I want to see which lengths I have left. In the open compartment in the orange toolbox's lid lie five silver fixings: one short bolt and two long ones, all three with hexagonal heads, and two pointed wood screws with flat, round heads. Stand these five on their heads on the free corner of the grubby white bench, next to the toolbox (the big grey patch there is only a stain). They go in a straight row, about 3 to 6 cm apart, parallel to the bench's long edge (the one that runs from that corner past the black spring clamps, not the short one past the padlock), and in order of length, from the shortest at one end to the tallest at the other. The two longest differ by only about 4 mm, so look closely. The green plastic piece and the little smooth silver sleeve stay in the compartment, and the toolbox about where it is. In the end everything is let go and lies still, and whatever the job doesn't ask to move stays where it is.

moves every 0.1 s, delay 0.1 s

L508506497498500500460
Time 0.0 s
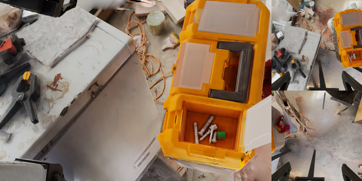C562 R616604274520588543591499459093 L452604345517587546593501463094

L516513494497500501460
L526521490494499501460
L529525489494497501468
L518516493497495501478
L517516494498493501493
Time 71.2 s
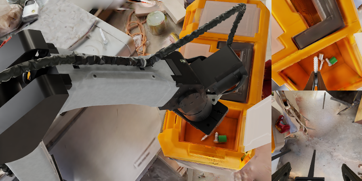C562 R616604274520588543591499459093 L513678317519597515574495433007

L501490500
L503489501
L504489501
L505490502
L503493502
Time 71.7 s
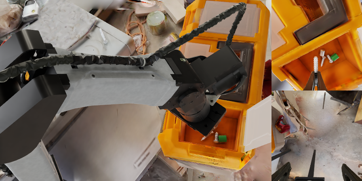C562 R616604274520588543591499459093 L512677316518597514574496433007

L501497501
hold
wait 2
L494495505499499501505
L488490509499498502500
L477486514498498503500
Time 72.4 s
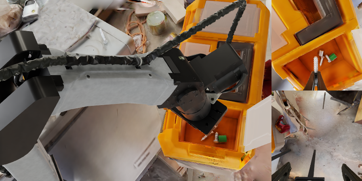C562 R616604274520588543591499459093 L513675317518597514574496433007

L468484520498497504500
L461486521497497505500
L460488519496498506500
L464491514496500505500
L465491514496500504500
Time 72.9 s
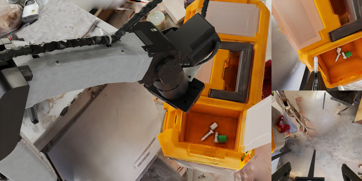C562 R616604274520588543591499459093 L501669326513598515579499439007

L464490514496500504500
L462490516496500503500
L462489517497500503500
L462489517498501502500
L463489517498502502500
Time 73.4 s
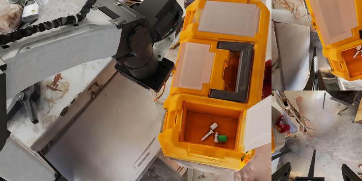C562 R616604274520588543591499459093 L486665335508599514583502444007

L463490517498502501500
L463491518499502501500
L464491517499502500500
L464492517500502500500
L464492518500502500500
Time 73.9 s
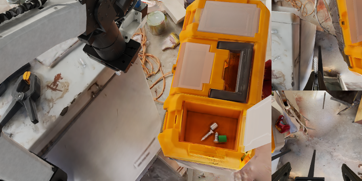C562 R616604274520588543591499459093 L470661345504599515585504447007

L464493518500502500500
L464495518500501499500
L464499517500501499500
L464502517500501499500
L465508517499501499500
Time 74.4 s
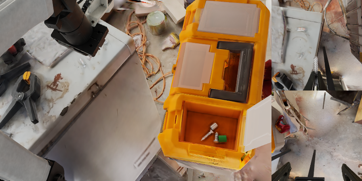C562 R616604274520588543591499459093 L453657353502598519587507452007

L465513517499501498500
L465517517498501497500
L467523516498500496500
L470528516498500495500
L473531514499500495500
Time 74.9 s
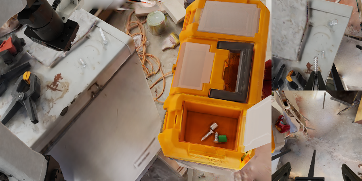C562 R616604274520588543591499459093 L437661359501599517590507457007

L484524511499501495500
L490526507500501495500
L496528503499501495500
L495532501498501495500
L495532498497500495500
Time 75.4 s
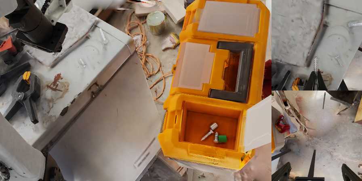C562 R616604274520588543591499459093 L430668362503598517591505459007

L497529498497501496500
L498525498498501496500
L499523497498501496500
L499522496497500496500
L501519495497500496500
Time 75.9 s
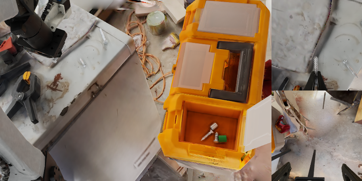C562 R616604274520588543591499459093 L427673363503599517591504460007

L502520496497501496500
L503521495497501496500
L503521494497501496500
L503519493496501496500
L503516494497501496500
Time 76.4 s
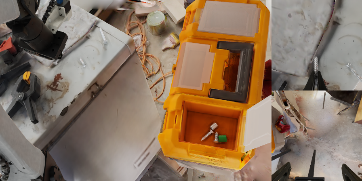C562 R616604274520588543591499459093 L427676363503599517592504460007

L503515495497501496500
L503514495497501496500
L503515494497501496500
L502513494497501497500
L502507496498501498500
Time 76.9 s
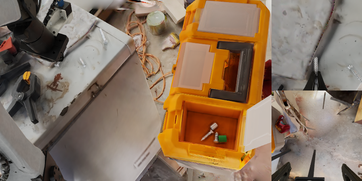C562 R616604274520588543591499459093 L427678363505599516592502460007

L502505497
L502505496
L501504496
L501504496
L501504496
L500502498498500499490
L500499500
L500499500498500500515
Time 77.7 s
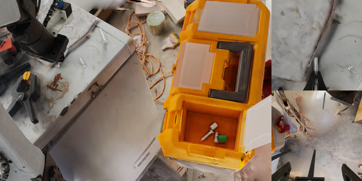C562 R616604274520588543591499459093 L428679363507598516591500459007

L500499500498500500515
L499496501499500500512
L500500500500500500500
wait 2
L500499500
L500498500
L500497500
L500497500
L500494500
L500491500
L501489501494500503500
L501487503487500505500
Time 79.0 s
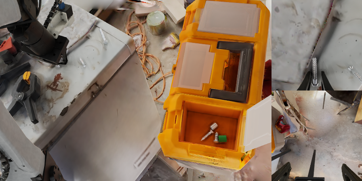C562 R616604274520588543591499459093 L428680362508599513591498459020

L500487507483500508500
L500487507482499511500
L499488500480498512500
L498488496478498512500
L497487496477498513500
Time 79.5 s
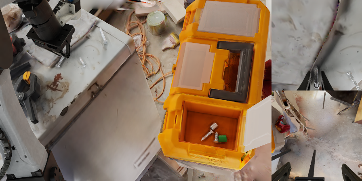C562 R616604274520588543591499459093 L429680367500600493591497458020

L497487495477498513500
L497487492483498511500
L496489488489498508500
L496491488494498505500
L497492492496499504500
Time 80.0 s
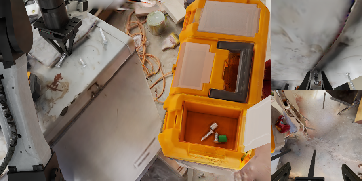C562 R616604274520588543591499459093 L430679368491596474591497459020

L497493495497499504500
L497493495498499504500
L497492496498499504500
L498492496498500504500
L497492496499500504500
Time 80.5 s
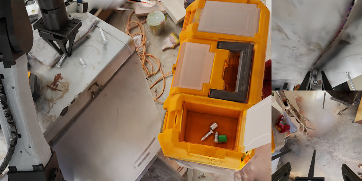C562 R616604274520588543591499459093 L430679367491596472591497459020

L497492497499500503500
L498493499
L499494500
L500495502
L500495504
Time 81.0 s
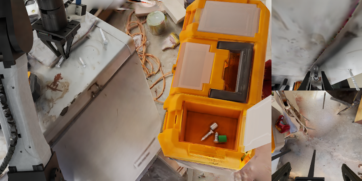C562 R616604274520588543591499459093 L428679365488595470592499460020

L501495504
L501496504
L501497503
L501497502
L501497502
L500498501
L500498501
L500498501
hold
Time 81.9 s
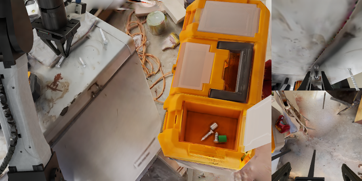C562 R616604274520588543591499459093 L428678366488595471591499460020

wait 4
L500504500
L500508500
L500511500
L500514500
L500513498
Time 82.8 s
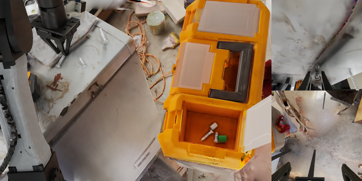C562 R616604274520588543591499459093 L428678366488595472591500460020

L500511497
L500510497498500500495
L500509496498500500495
L500509496
L500509496
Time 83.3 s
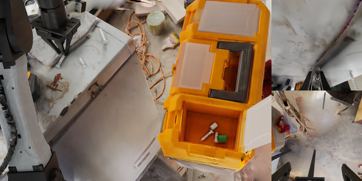C562 R616604274520588543591499459093 L428679367488596473591500460016

L500508497
L500507498
L500506498498500500495
L500506498498500500495
L500505498
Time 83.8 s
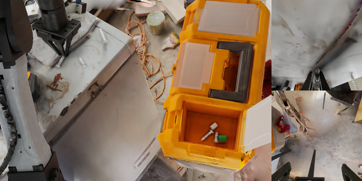C562 R616604274520588543591499459093 L428679366488595473591500460013

L500504498
L500504498
L500504498
L500504498499500500488
L500504498499500500488
L500504499499500500494
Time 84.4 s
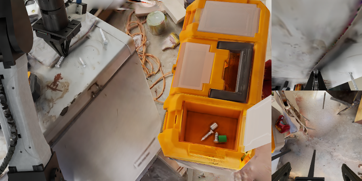C562 R616604274520588543591499459093 L429680366488595472591500460007

L500504499499500500494
L500504499499500500494
L500498499499499501494
L501492500500499502494
L502490502503496505494
L504487504506493508494
L505485507510489512494
L506482510514486513494
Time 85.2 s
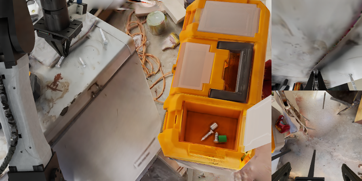C562 R616604274520588543591499459093 L429679366483595473592505462007

L508479514518484514494
L508476517521482514494
L507473519524481515494
L505470519526481515494
L503468519527480515494
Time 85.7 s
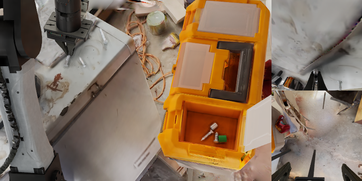C562 R616604274520588543591499459093 L433679367471594482595525480007

L501467518528480514494
L500467517528480514494
L500467515529481514494
L500467515530481514494
L500467515530481513494
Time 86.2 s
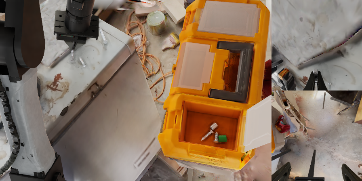C562 R616604274520588543591499459093 L436676368459591497591541506007

L500466515532482513494
L499466514532482512494
L499466512533483512494
L500466513534484512494
L501467512535485512494
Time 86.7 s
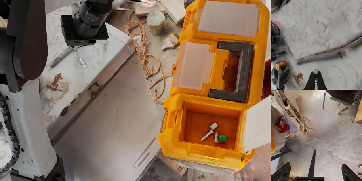C562 R616604274520588543591499459093 L438673369446583512581548534007

L502467512536486511494
L502467511537487510494
L502467511538488510494
L504467511539489510494
L506468510539491509494
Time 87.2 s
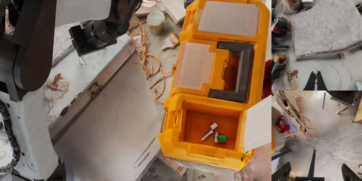C562 R616604274520588543591499459093 L441672367434569528570543557007

L508469509539493508494
L509469508540494508494
L513471507541496507494
L515474506540497506494
L510475507532498504494
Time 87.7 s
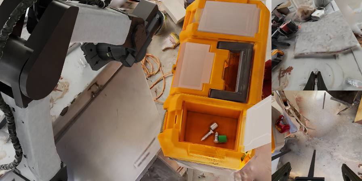C562 R616604274520588543591499459093 L445672365426550546564527572007

L507480508527498502494
L505485507522498502494
L504489505519499502494
L505490504517499503494
L506490504516500502494
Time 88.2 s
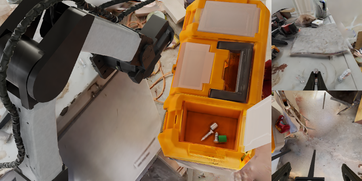C562 R616604274520588543591499459093 L448671365426537556563511577007

L506491504514500501494
L504493503511500500494
L504496504508499499494
L503495505506499499494
L503495504505499499494
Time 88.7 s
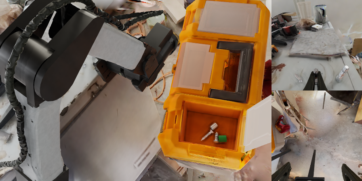C562 R616604274520588543591499459093 L449672365425528560563505577007

L503495505503500498494
L504495505503500497494
L503495505502500498494
L504495504502500498494
L503495504
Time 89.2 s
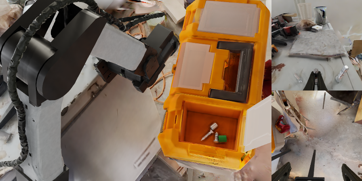C562 R616604274520588543591499459093 L449672365425527560563503578007

L503496504
L502496503
L502496502
L500496501
L499496500
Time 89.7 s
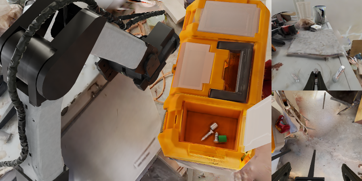C562 R616604274520588543591499459093 L450672366425528560563502578007

L499496500
L500496500
L500496500
L499496500
L499496500
L499496500
L500496500
L500497500
L500497500
L499498500
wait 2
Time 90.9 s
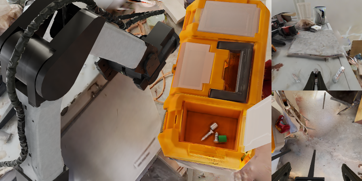C562 R616604274520588543591499459093 L450671366425528560563502578007

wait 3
L500502500
L500504500
L500505500
L500506500
L500508500
L499510499
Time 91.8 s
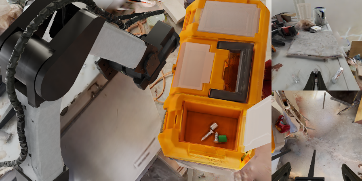C562 R616604274520588543591499459093 L450670366425528560563500578007

L499510499
L499510498
L498510497
L498510497
L498510497
L498510497
L498509497
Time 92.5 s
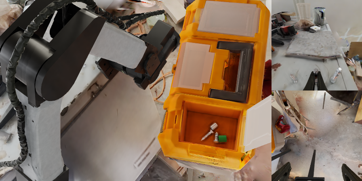C562 R616604274520588543591499459093 L450671367426527561563499578007

L498507498
L499504499
L500504499
L500504499
L500504499
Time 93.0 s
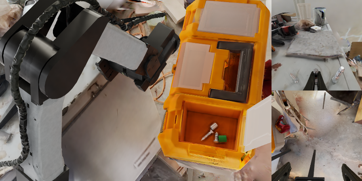C562 R616604274520588543591499459093 L450672366425526561563500578007

L500504499
L500504499
L500504499
L500504499
L500504499
L500504499
L500504499
L500504499
L500504499
L500503499
L500502499
L500501500500500500494
L500501500500500500514
L500501500500500500512
L500500500500500500509
L501490503504499501500
L508484500506502501500
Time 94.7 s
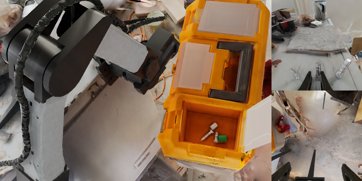C562 R616604274520588543591499459093 L449676365426530560563504577018

L514482496506505501500
L522481491504509501500
L527479487503511500500
L530480487500513500500
L530483486496514501500
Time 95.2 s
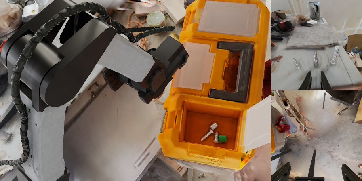C562 R616604274520588543591499459093 L456674361432530567571505570018

L530488484490516502500
L530490483487517502500
L530491483485518502493
L530492483484518503493
L529494483483518503500
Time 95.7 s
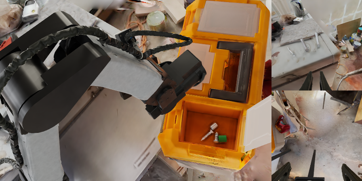C562 R616604274520588543591499459093 L469672354448539576585515551014

L528495482483518503500
L527495482483518502500
L528494482483518501500
L528494483482518500500
L529494483482518499500
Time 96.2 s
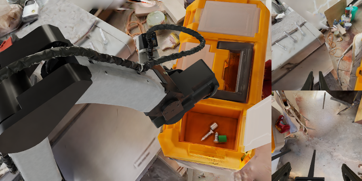C562 R616604274520588543591499459093 L479672346464555575593528524012

L531492484482518498500
L533491484483518497500
L533491483483519496500
L532491482483519496500
L531491482482519496500
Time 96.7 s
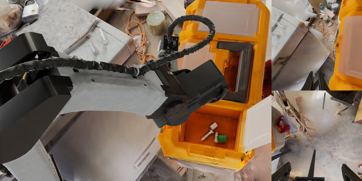C562 R616604274520588543591499459093 L489673338479573565595532495012

L532491482483519495500
L532492481483519495500
L531492480483519494500
L532492481483520494500
L532492481483520493500
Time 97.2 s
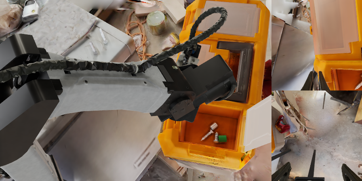C562 R616604274520588543591499459093 L497674329492587548590526466012

L532494481483520493500
L531497481483520493500
L530501481484521493500
L529505480484521493500
L528508480484522493500
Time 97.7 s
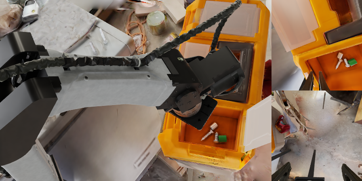C562 R616604274520588543591499459093 L506676321506596527580512441012

L529508482485521492500
L525504489490516492500
L521504494493512492500
L519503498496508492500
L518505500498506493500
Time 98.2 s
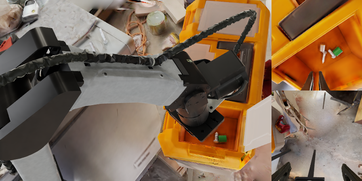C562 R616604274520588543591499459093 L510681314511599507566498424012

L516505502499505494500
L514505502499504494500
L513504502499503494500
L512504502499503494500
L510505501499503495500
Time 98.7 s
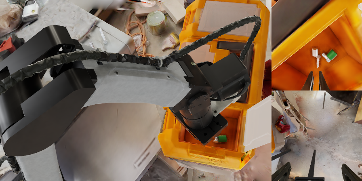C562 R616604274520588543591499459093 L513684312514599502561493421012

L508504502500502496500
L507502503500501496500
L507499504501500496500
L506499504501500497500
L506499504501500497500
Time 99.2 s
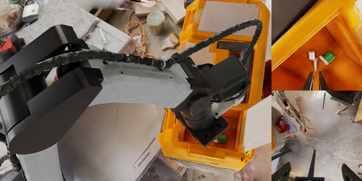C562 R616604274520588543591499459093 L514686311515599500558491419012

L505499504501500497500
L505499504
L503499503
L501499502
hold
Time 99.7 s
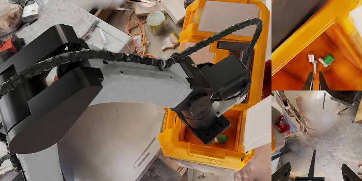C562 R616604274520588543591499459093 L515686312518598501558490419012

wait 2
L500501500
L500503500
L500505500
L499507499
L499508499
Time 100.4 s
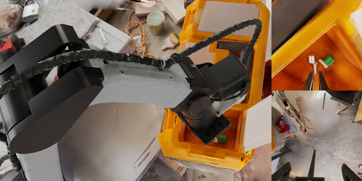C562 R616604274520588543591499459093 L515686312518598501558490419012

L500507500
L501504500
L501502500
hold
hold
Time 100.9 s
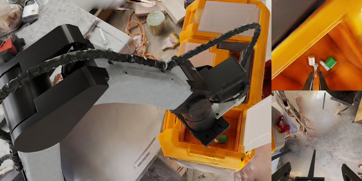C562 R616604274520588543591499459093 L515688312518598501558490419012

hold
L500503500
L500505500500499500500
L500508500
L500508500
L501507500
L501505500
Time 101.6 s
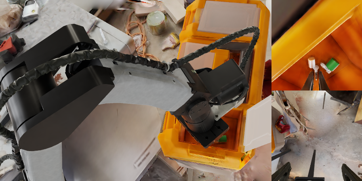C562 R616604274520588543591499459093 L515690312518598501558490419012

L501503500
L500502500
L500502499
L500502499
L500502499499499501488
